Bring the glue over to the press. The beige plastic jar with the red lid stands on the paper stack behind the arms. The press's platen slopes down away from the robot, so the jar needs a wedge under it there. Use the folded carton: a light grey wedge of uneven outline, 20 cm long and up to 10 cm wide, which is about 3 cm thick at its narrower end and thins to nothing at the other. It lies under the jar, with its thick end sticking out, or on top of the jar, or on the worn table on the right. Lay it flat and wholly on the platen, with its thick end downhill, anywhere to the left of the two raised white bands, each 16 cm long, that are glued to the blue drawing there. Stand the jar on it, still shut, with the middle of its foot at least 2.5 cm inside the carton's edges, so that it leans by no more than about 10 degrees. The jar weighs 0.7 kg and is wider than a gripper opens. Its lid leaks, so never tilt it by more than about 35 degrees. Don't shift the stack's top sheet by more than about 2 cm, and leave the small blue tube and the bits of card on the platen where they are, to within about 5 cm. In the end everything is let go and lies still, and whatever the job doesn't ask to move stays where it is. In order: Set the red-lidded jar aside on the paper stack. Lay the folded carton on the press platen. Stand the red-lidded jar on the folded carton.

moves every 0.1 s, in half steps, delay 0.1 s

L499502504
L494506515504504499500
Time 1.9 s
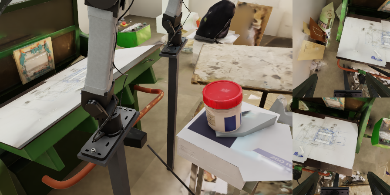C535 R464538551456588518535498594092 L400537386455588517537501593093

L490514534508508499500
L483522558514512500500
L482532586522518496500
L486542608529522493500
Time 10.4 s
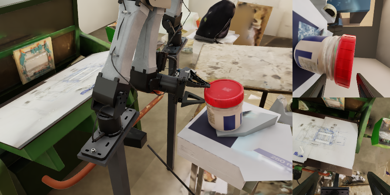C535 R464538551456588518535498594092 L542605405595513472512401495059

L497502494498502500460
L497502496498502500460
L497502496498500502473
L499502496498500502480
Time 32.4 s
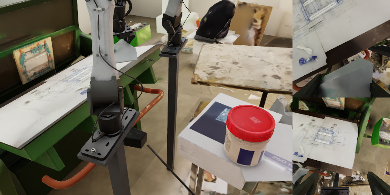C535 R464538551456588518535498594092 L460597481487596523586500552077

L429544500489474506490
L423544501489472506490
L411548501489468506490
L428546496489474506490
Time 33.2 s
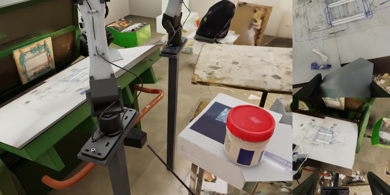C535 R464538551456588518535498594092 L438602483482597515570502572077

L428550484489476504490
L426550482487474504490
L416554482487472504490
L432552481487476504490
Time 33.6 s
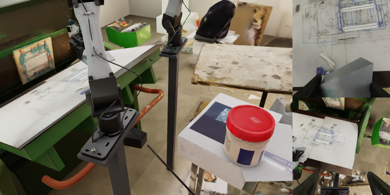C535 R464538551456588518535498594092 L426605482481597511561503579077

L433552475487476504490
L429552474486474502490
L420556471486472502490
L434554471486476502490
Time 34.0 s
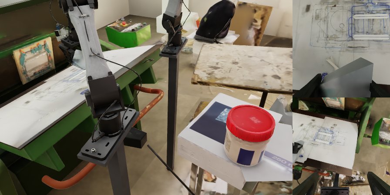C535 R464538551456588518535498594092 L415607479480598507551504586077

L435556466486476502490
L433556465486476502490
L425560462486472502490
L439556464486478502490
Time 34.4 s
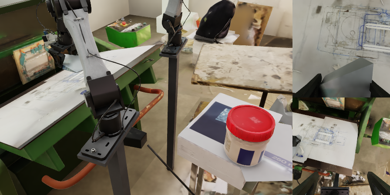C535 R464538551456588518535498594092 L404611476480598503541506591077

L440558457486476502490
L438558456486476500490
L431562453484474501490
L444558455486478500490
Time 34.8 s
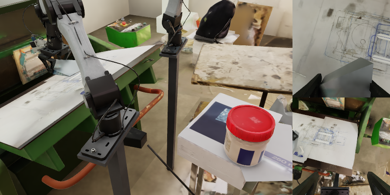C535 R464538551456588518535498594092 L394614471480598499530507595077

L445560450486476500490
L445558449486476500490
L440562445486474500490
L451560448484478499490
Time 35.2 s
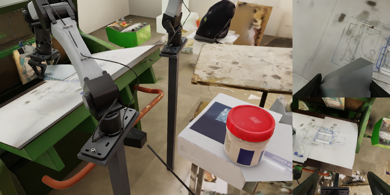C535 R464538551456588518535498594092 L385617465481598495519509598077

L459558448484480499490
L466554457486484500490
L471552462488484500490
L475552460488486500490
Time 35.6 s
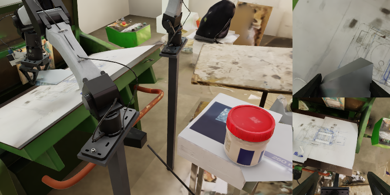C535 R464538551456588518535498594092 L378620460482598492512510599077

L477552461488486500490
L484550464486488498490
L488552467486490498490
L489550469488490498490
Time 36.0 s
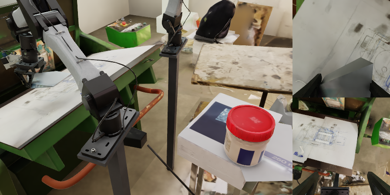C535 R464538551456588518535498594092 L375621457483598490507511599077

L487548470488490498490
L485548470488490498490
L491546473488492498490
L498546476488494498490
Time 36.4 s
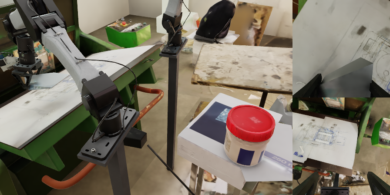C535 R464538551456588518535498594092 L373622455483598490504511599077

L501544480488496500490
L501544482488496500490
L503544479488496498490
L503544479488496498490
L503538481489496498490
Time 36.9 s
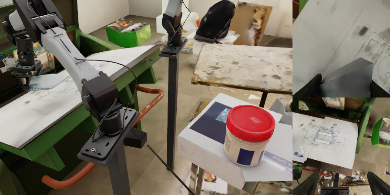C535 R464538551456588518535498594092 L373624454484598487504513599077

L502524488492498499490
L499508494
hold
hold
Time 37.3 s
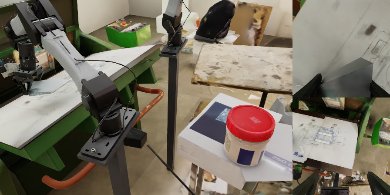C535 R464538551456588518535498594092 L373627453484597484503517599077

hold
hold
hold
hold
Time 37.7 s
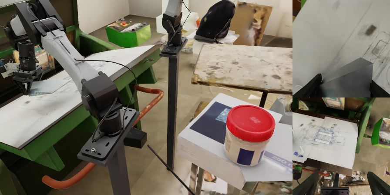C535 R464538551456588518535498594092 L373627453483597484502517599077

hold
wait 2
L510530496
L519558493
L526564485
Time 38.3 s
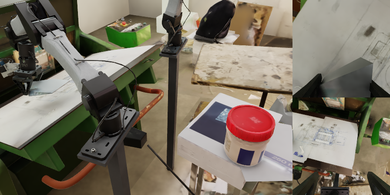C535 R464538551456588518535498594092 L372630453482597485502515599077

L526556483497500494490
L513548492
L511548494
L516550489
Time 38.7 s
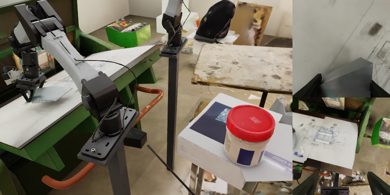C535 R464538551456588518535498594092 L373637452482597485502515599077

L518548489495500495490
L517542491
L513532494
L509522494
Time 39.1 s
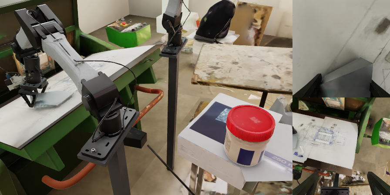C535 R464538551456588518535498594092 L374642451484597484502517599077

L508514497500500498517
L508512497500500500517
L508510497500500500513
L510512496
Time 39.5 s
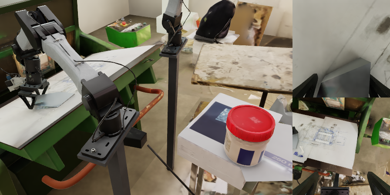C535 R464538551456588518535498594092 L374643451483597484502516599092

L509508494
L506504497
L498480502502500502500
L495456505505500503500
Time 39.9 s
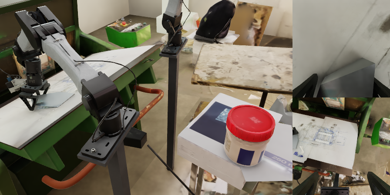C535 R464538551456588518535498594092 L375644451484597483502517599092

L486428511510500509500
L478400516514498512500
L468378526519498517500
L461368531522498521500
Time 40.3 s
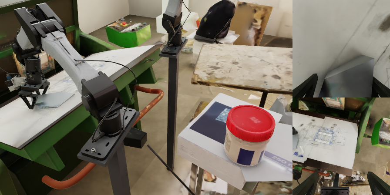C535 R464538551456588518535498594092 L374638451482597486501515599092

L488378522516502513500
L516396511510504509500
L535408504505506503500
L543410505502508502500
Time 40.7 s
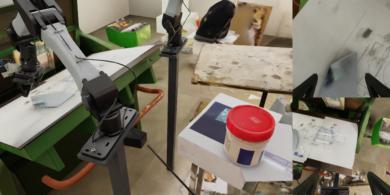C535 R464538551456588518535498594092 L374626452477597490501511599092

L530424511505506503500
L512440512507504505500
L501454508507502505500
L501462504
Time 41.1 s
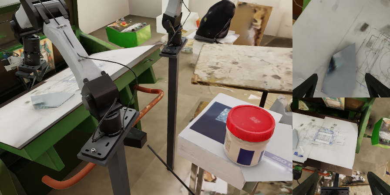C535 R464538551456588518535498594092 L379621453478597490504511599092

L499460504
L497458507505500505500
L497462507505500503500
L497476507
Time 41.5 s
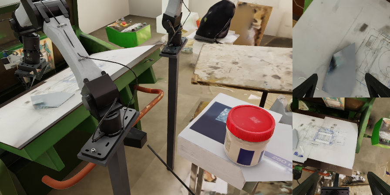C535 R464538551456588518535498594092 L378617453476597491503510599092

L497490507
L497496507
L497496507
L495496507
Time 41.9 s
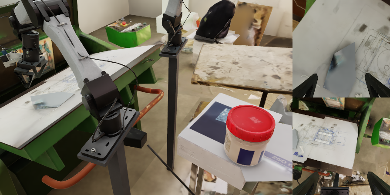C535 R464538551456588518535498594092 L379617453477597491503510599092

L497496507
L499498504
hold
hold
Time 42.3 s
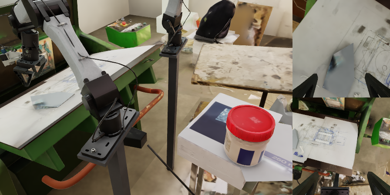C535 R464538551456588518535498594092 L378616453476597492503509600092

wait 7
L507502505502502500500
L524502520506506499500
L552500542511512496500
L586496567519520493500
L624490583524526488500
L656482593532532482500
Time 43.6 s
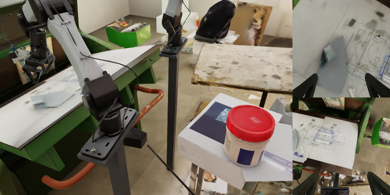C535 R464538551456588518535498594092 L389616464478597502513501599092

L688478594535538478500
L720478587538544471500
L749476569539550465500
L773474545538556459500
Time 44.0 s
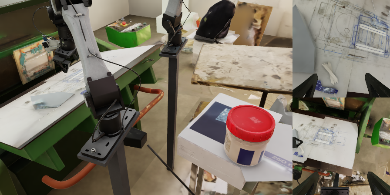C535 R464538551456588518535498594092 L422611481490596527537478590092

L792470513535562454500
L804466477534566450500
L705478467520546462500
L702478437515548459500
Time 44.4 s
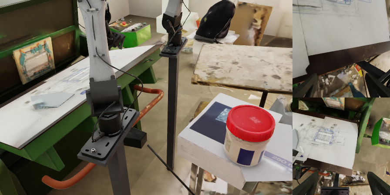C535 R464538551456588518535498594092 L470605483523587543558452566092

L715474407517556455500
L757468355515572447500
L687474385509556458500
L661474361505556459500
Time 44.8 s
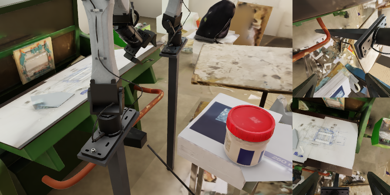C535 R464538551456588518535498594092 L506599468554574540563433539092

L652476330505562457500
L666472273502578451500
L645470252500584449500
L604474249494580452500
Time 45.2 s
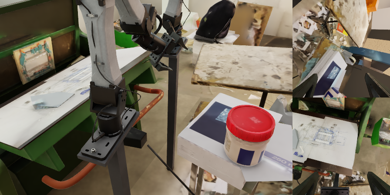C535 R464538551456588518535498594092 L531594439580556520555417512092

L566480256491576457500
L532486271488572464500
L505492292487566470500
L488496320487558474500
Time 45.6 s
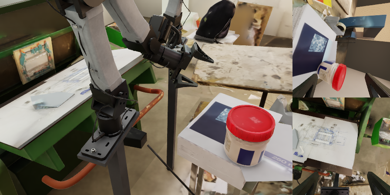C535 R464538551456588518535498594092 L540590404591538485538408493092

L479498349488550478500
L474502385487540486500
L474506421488528492500
L480506453493516495500
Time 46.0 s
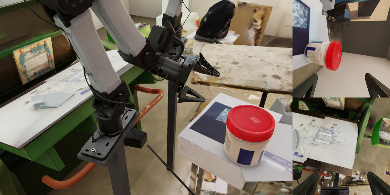C535 R464538551456588518535498594092 L539588386589529464527404490092

L483510470495510497500
L486510478496506499500
L486512480496506499500
L486512480
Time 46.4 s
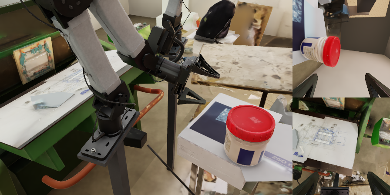C535 R464538551456588518535498594092 L539587384588527462525404490092

L487512482
L489510486
L495506493
L497504496
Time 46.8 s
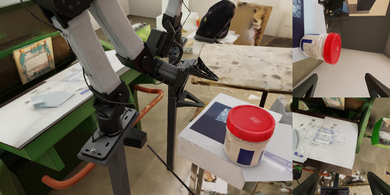C535 R464538551456588518535498594092 L537589382588526460525404491092

hold
hold
hold
hold
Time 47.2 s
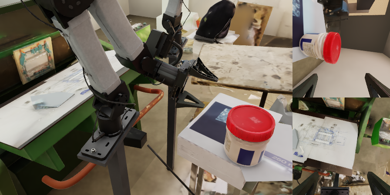C535 R464538551456588518535498594092 L537589382588526459524403491092

hold
hold
hold
L508518497500498500495
L515534491500498500495
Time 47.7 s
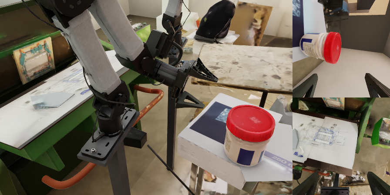C535 R464538551456588518535498594092 L538589382588525460521403488090

L516554487493496507491
L518562489490492512493
L519562493490490514490
L519564495490490514493
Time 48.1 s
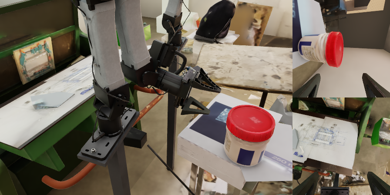C535 R464538551456588518535498594092 L541596378588523458519403486078

L526554496492492514491
L532544497492494512494
L529522505495494507500
L537510512499494504493
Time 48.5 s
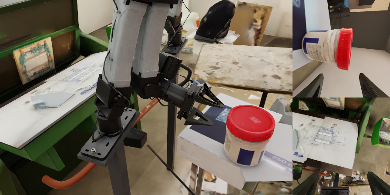C535 R464538551456588518535498594092 L543604375586526456524403490070

L540500511500496502493
L540500509
L534504508498496502495
L532504509499496504495
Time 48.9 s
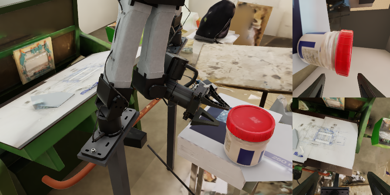C535 R464538551456588518535498594092 L547604374585526454523403489061

L532502509
L532498511
L530498511500496500500
L530500511
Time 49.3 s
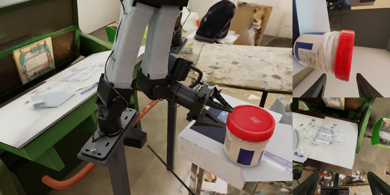C535 R464538551456588518535498594092 L550604374584526453523403488059

L524502510
L520502511
L518500513
L518498513
